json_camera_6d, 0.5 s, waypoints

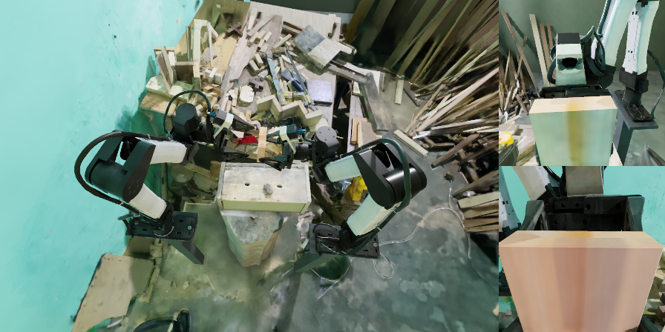R 44 -53 830, -100 -7 3, 8 -88 48, 73. L -5 -76 792, 98 18 -8, -20 88 -43, 92. Camera 1020, 2 -46 -89
{"right": {"position": [0.044, -0.053, 0.830], "rotation": [0.012, -0.477, -0.879, 0.077, -0.876, 0.476], "gripper": 0.073}, "left": {"position": [-0.005, -0.076, 0.792], "rotation": [0.004, -0.434, -0.901, -0.197, 0.883, -0.427], "gripper": 0.092}}

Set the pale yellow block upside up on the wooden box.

{"right": {"position": [0.044, -0.053, 0.830], "rotation": [0.012, -0.475, -0.880, 0.078, -0.877, 0.474], "gripper": 0.060}, "left": {"position": [0.023, -0.075, 0.791], "rotation": [-0.002, -0.439, -0.899, -0.125, 0.892, -0.435], "gripper": 0.092}}
